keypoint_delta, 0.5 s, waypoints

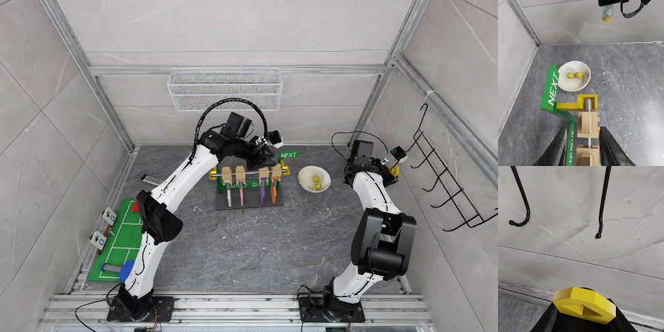R 496 658 501, 90 39 19, 23 -4 -97, 44. L 77 608 535, 80 58 16, 10 14 -99, 32. Camera 890, 0 77 64, 100 0 0

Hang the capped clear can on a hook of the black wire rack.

R505485505514487458494492544 L500501501500500503501502494
